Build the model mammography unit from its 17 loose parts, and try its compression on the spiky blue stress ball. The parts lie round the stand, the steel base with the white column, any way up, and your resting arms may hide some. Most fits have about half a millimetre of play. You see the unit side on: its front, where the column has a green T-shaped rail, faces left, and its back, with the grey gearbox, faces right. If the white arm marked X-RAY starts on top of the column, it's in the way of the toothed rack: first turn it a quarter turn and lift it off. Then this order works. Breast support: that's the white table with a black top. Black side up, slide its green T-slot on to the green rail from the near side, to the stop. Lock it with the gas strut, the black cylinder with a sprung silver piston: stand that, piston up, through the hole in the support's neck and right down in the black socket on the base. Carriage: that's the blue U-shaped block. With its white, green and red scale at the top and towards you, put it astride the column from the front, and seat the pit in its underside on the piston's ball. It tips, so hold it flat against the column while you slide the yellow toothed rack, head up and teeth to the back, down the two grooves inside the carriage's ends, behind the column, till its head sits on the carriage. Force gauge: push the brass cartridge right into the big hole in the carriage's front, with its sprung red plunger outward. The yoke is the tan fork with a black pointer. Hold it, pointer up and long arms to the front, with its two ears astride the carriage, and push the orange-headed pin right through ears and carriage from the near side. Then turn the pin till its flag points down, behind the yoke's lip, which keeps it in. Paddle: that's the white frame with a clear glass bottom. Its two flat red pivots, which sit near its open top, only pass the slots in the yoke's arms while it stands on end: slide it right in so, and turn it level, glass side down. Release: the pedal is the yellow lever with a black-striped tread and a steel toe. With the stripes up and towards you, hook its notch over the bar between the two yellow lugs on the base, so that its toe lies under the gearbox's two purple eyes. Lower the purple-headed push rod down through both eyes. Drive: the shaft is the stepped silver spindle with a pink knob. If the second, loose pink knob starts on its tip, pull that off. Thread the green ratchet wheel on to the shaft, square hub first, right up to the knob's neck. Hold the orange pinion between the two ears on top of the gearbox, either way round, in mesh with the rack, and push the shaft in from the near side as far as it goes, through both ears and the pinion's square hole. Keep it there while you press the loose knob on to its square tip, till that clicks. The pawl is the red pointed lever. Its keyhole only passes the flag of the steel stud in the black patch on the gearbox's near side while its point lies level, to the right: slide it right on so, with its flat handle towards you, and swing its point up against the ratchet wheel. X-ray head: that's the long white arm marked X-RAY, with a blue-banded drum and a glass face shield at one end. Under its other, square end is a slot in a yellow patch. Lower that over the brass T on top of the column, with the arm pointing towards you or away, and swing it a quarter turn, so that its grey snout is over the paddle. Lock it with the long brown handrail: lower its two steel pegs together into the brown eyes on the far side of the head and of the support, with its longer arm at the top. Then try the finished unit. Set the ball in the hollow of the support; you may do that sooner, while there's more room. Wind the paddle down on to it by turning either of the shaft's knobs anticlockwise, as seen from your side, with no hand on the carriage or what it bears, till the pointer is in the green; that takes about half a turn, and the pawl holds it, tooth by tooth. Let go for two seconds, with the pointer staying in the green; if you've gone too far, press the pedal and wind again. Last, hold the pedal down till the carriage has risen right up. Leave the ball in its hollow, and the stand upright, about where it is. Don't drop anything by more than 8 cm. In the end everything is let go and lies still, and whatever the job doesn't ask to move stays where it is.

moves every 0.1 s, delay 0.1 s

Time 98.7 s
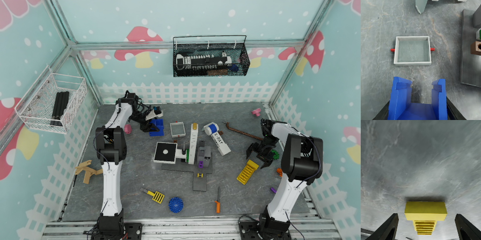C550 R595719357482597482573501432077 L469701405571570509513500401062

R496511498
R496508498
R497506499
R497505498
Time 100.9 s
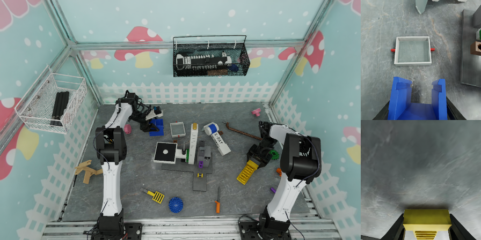C550 R594722357482597481573500432055 L469701406571570509513500401062

R500473500
R500477499
R500481499
R500482500
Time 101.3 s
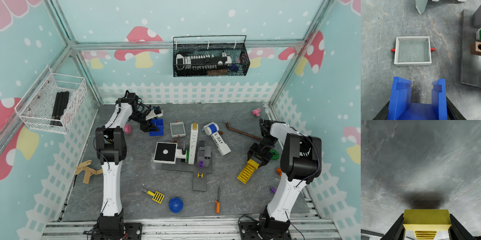C550 R594719356482596479573499432055 L469701406571570509513500401062

R500482502
R500482502503500500490
R500484503503500500490
R500490501
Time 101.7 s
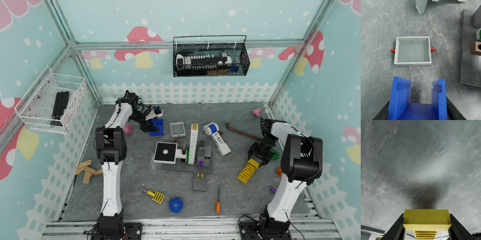C550 R594716357482596481573500432055 L469701406571570509513500401062

R499497500
hold
hold
hold
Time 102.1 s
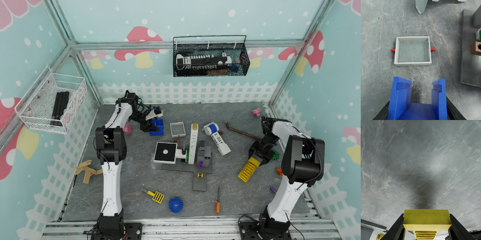C550 R594714357482597482573501431055 L469701406571570509513500401062

R500502500
hold
hold
R500502500
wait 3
R492490502506494502490 L510484488499501500490
R483479503511489504490 L520467476498503501490
R480472503515487505490 L523457468498504501490
R477469503516486506490 L524454464497504501490
R480474503515487505490 L521463464495503502490
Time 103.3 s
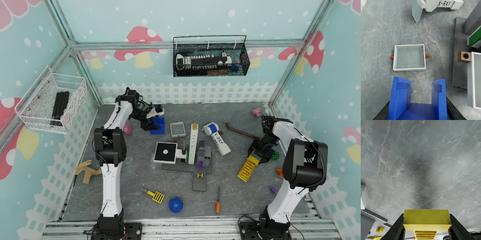C550 R590708357480597489578509438055 L472691402572569509510502401062

R481479503513487505490 L516474465493502502490
R480481502513487505490 L515480465491502503490
R480480503513487505490 L514481466491501503490
R480478503514487505490 L516477465493502502490
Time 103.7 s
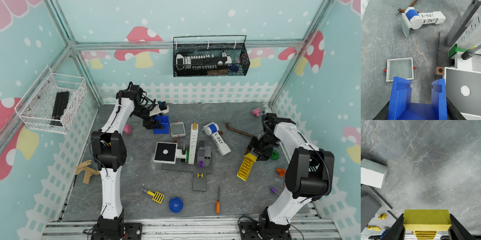C550 R585701358476597498584520450055 L478679393572569505506500400062

R480477504515487506490 L518474465495502502490
R480478504514487506490 L518473466495501502490
R479478504515487506490 L519476465496502501490
R479477505515486506490 L519480465496502501490
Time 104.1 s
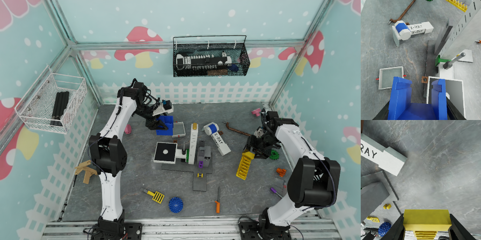C550 R580694358471596507589529464055 L484669384572569502503499400062

R479477505515487506490 L519483466497502500490
R479476505515487506490 L521487465500502500490
R478475506516486506490 L523489464503503501490
R478475507516487506490 L523491467505503501490
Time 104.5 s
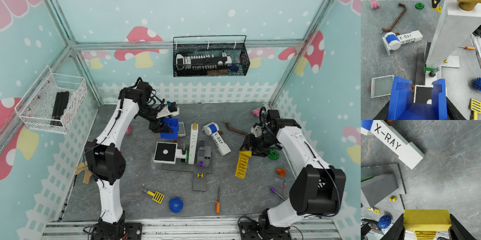C550 R574688357466593514590537479055 L491662372573568499498499400062

R476470508519485507490 L528497477507501501490
R473466509521483508490 L531506485507498502490
R470461510523481509490 L522511497505497503490
R469458511524481509490 L512511507504496503490
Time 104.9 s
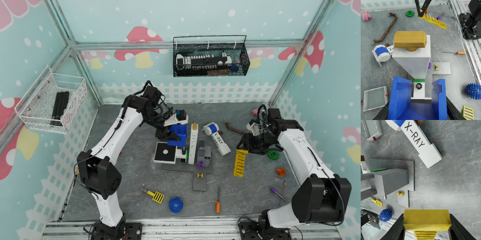C550 R568681357458589520590543496055 L500658360573568498493504400062

R469455513525481509490 L504508512503496502490
R468453514526480510490 L500508512503496502490
R468451513527480510490 L499509510502496502490
R468451512527480510490 L499509509502497502490
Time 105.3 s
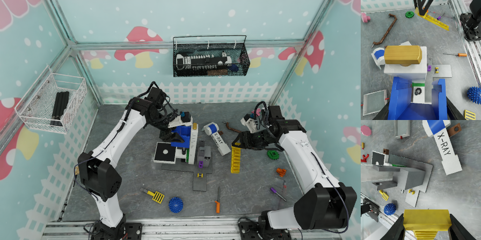C550 R561672357448581526585548520055 L503659361573568499494506400061

R468450511528480510490 L499507507501497502490
R468449511528480511490 L499503505
R468449510528480511490 L500502503
R467448510529479511490
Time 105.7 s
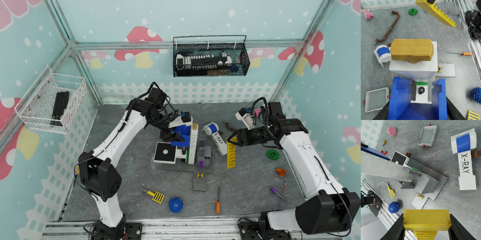C550 R553663358437572529576549543055 L503660362572569502496507400061

R467447509529479511490
R467445508529479512490
R467445508529479512490
R467446508529479512490
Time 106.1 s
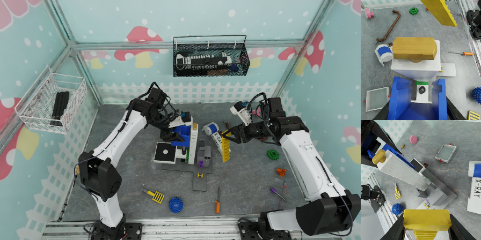C550 R545652359426561529562544565055 L502661363572569503497507400061

R467448508528479512490
R467450508527479512490
R468450508527479511490
R468450507527479511490
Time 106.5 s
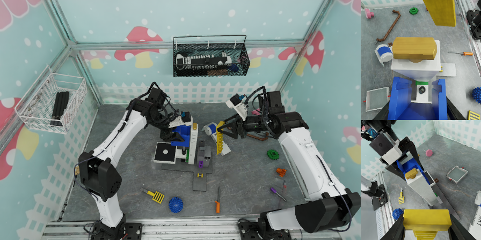C550 R537641360417549526545534583055 L502661363572569503497507400061

R476459506522484509490
R478463504521485509490
R480465503519486509490
R479465503519486509490
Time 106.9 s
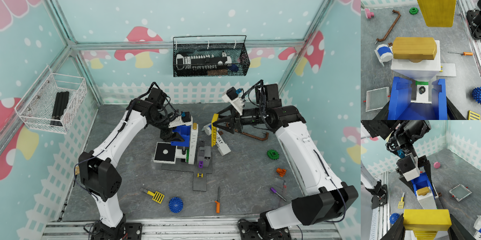C550 R530632360411540520531523592055 L502661363572569503497507400061

R483469503517488508490
R486472502516490507490
R487474502515491507490
R487475503514491507490
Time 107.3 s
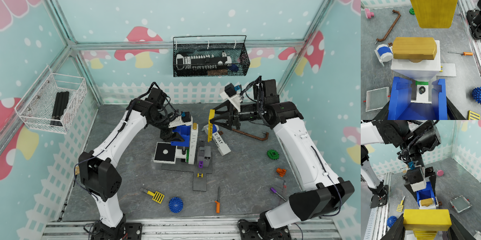C550 R527628361408535515522516596055 L502661363572569503497507400061

R487476503514491507490
R487476503513492506490
R488477502513492506490
R488476501513492506490
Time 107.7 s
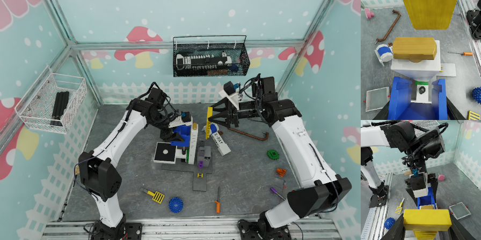C550 R525625361406532512516510598055 L502661363572569503497507400061

R490480501511493506490
R492483501510494505490
R493485502509495505490
R494485502508496504490
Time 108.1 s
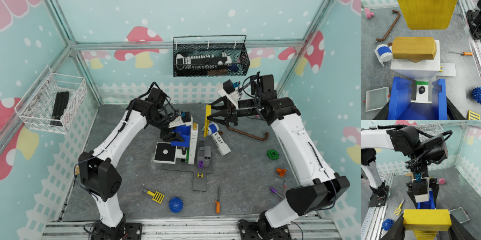C550 R523623361405530510513507599055 L502661363572570503497507400061

R494486502508497504490
R494486502507497504490
R495488501506497504490
R497491502505498503490
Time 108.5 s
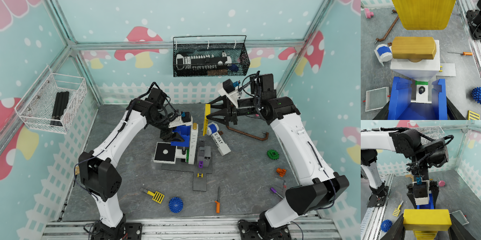C550 R522621361404528509511504599055 L502661363572570503497507400061

R498494502504499502490
R499498502
hold
hold
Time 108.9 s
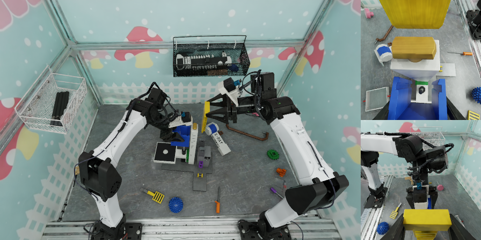C550 R522619361404525509509499600055 L502661363572570503497507400061

hold
hold
hold
R500502500
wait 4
L488509502
L477518504
L467525507
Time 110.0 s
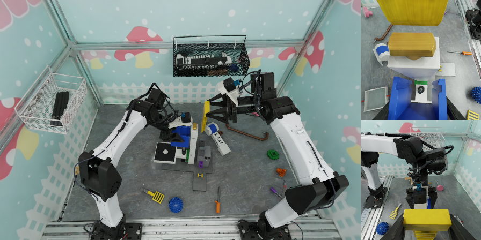C550 R522619361404525509509499600055 L501663362571570501497505400061

L466523509504500498490
L471519508506501496490
L476517505507503495490
L484516505507503495490
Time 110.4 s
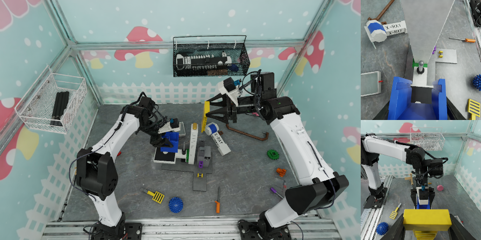C550 R522619361404525509509499600055 L489676364570572500500500400061

L490515505507503496490
L495513504507503496490
L498507505507502496490
L499505505506501496490
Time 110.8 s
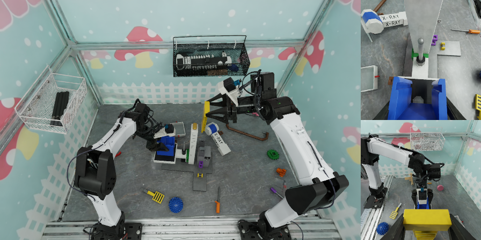C550 R522619361404525509509499600055 L485684364571571500498502400061

L500503505505501497490
L500502504504501497490
L500502503503501497490
L500503503503500498490
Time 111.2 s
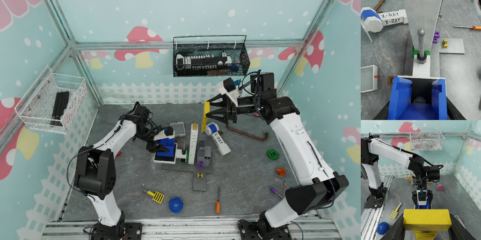C550 R522619361404526509509500600055 L485687365571570501497504400061

L500504503
L500505503
L500503503
L499503502
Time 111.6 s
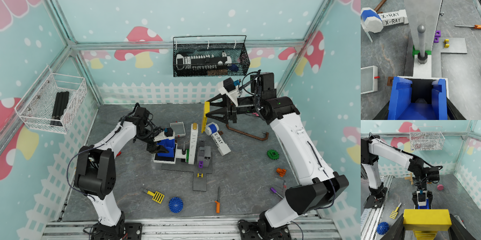C550 R522619361404526509509500600055 L485689365573569502497506400061

L498503501
L498503500
L497502500
L497502500
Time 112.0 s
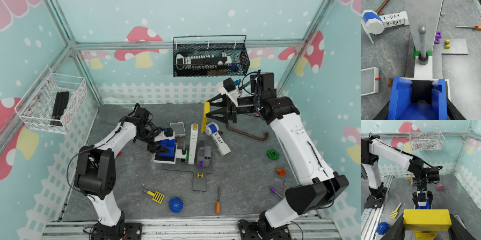C550 R522619361404526509509500600055 L486689365573568502497507400061

L497502500
L497502500
L497502500
L498502500
L498502500
L498502500
L498502500
L498502500
L498502499
L499502499
L499502499
L499502499
L499502499
L499502499
hold
L499502499
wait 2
L499501500499500500518
L499501500499500500518
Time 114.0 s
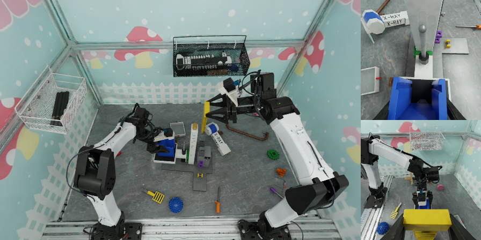C550 R522619361404526509509500600055 L485689365573568503497508400062

L500501500500500500516
L503498500
L505496501501502497500
L505495502501502497500
